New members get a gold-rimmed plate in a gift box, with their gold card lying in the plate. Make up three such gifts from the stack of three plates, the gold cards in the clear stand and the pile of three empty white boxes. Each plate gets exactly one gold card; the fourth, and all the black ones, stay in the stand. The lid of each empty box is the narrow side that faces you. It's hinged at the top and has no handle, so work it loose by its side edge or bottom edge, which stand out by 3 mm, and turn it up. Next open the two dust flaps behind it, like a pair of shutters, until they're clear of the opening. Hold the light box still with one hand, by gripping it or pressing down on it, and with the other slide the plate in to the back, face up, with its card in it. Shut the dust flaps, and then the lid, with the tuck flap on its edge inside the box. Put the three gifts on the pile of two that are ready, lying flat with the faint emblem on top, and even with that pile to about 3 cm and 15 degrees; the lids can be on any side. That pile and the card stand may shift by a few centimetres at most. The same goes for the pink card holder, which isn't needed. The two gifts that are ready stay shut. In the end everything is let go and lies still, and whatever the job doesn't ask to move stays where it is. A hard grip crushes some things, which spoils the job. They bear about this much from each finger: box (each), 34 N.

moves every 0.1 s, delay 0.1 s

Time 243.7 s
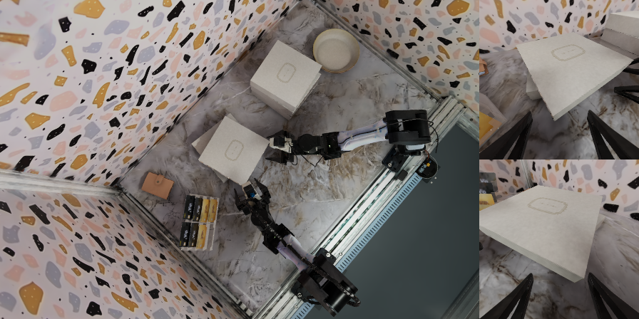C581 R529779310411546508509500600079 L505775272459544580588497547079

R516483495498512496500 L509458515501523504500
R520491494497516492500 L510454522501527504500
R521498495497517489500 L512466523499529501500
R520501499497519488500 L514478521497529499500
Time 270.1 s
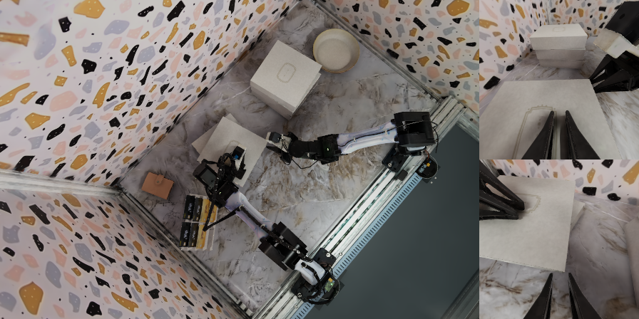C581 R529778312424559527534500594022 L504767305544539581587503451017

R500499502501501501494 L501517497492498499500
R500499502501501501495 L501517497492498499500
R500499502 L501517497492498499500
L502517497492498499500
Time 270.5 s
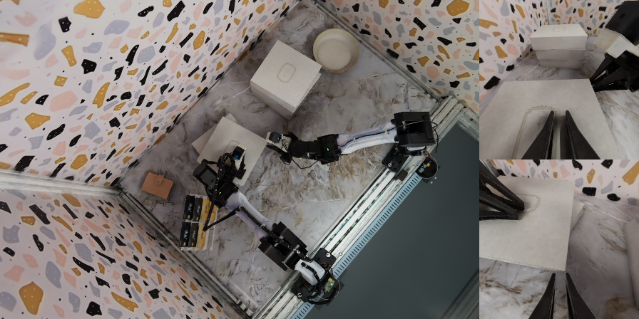C581 R529778312424559527534500594015 L504767305544539581587503451017

L502517497492498499500
L502517497492498499500
L502517497492498499500
R500501496498499500500 L501517497492498499500
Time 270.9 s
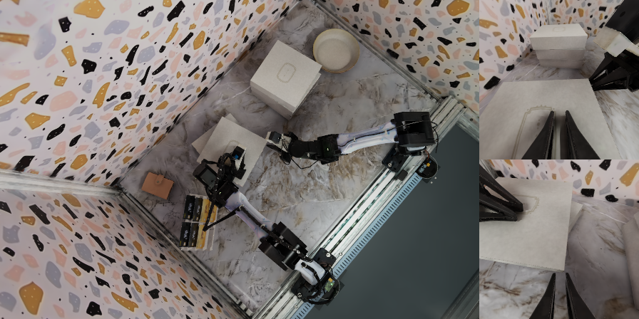C581 R529777313424558528535499594015 L504767305544539581587503451016

R500502493497497500500 L501517497492498499500
R499503490496495499500 L501517497492498499500
R499503488495494499500 L502517497492498499500
R499503488495494499500 L502517497492498499500
R499503488496495499500 L502517497492498499500
R500503489496495499500 L501517497492498499500
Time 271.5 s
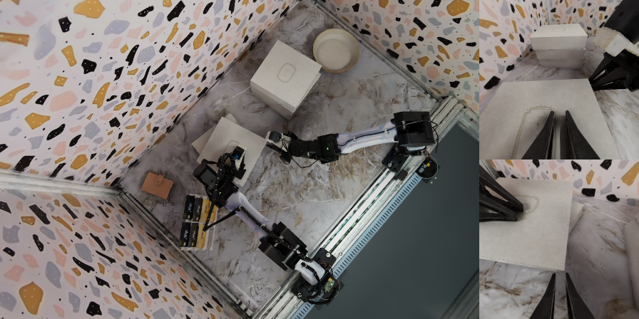C581 R529777313423558527534501594015 L504767305544539581587503451016

R500503489496495499500 L501517497492498499500
R500503489497495499500 L501517497492498499500
R500503489497496499500 L502517497492498499500
R500503490497496499500 L502517497492498499500
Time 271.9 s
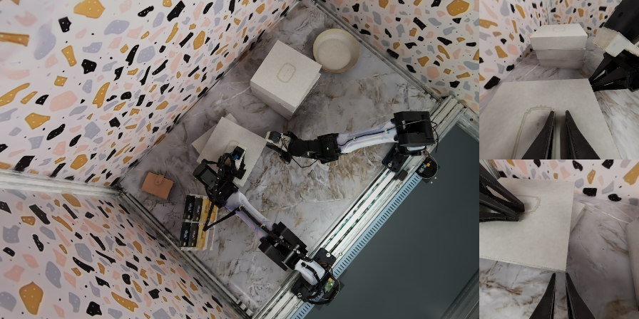C581 R529777312423558525532502595015 L504767305544539581587503451016

R501503491498497499500 L502517497492498499500
R502503493499498498500 L501517496492498499500
R502503494 L501517497492498499500
R502503494 L502517497493498499500
R502503495 L502517497492498499500
R502503497 L502517497492498499500
R502503497 L502517497492498499500
R502503497 L502517497492498499500
R502503497 L501517497492498499500
R501502498 L501517497492498499500
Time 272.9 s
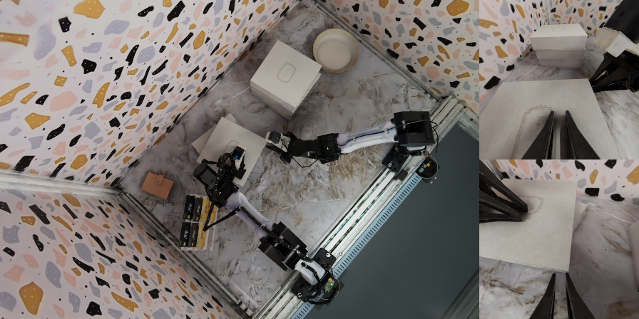C581 R529778312423559524532503595015 L504767305544539581587503451016

R501501498 L501516497492498499500
L502517497492498499500
L502517497492498499500
L502517497492498499500
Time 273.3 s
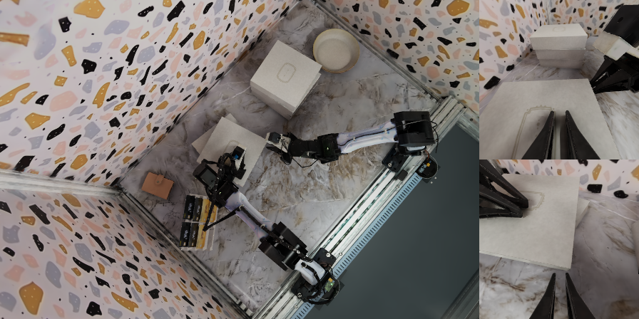C581 R529779310423561521529504596015 L504767305544539581587503451016

R499498504 L501517497492498499500
R499498505 L501517497492498499500
R499498505 L501517497492498499500
R499497508502503501521 L502517497492498499500
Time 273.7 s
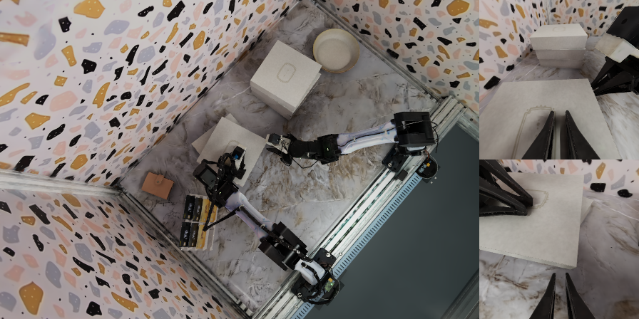C581 R529779310423561521529504596015 L504767305544539581587503451016

R500497510503504501521 L502517497492498499500
R500497508503504501512 L502517497492498499500
R500497505502503501500 L501517497492498499500
R497497504 L501517496492498499500
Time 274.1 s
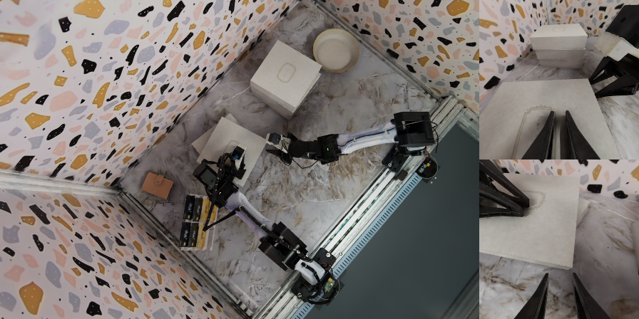C581 R529778311424560524531502595035 L504767305544539581587503451016

R495497503 L501517497492498499500
R494497503 L502517497492498499500
R494498502 L502517497492498499500
R497501503 L502517497492498499500
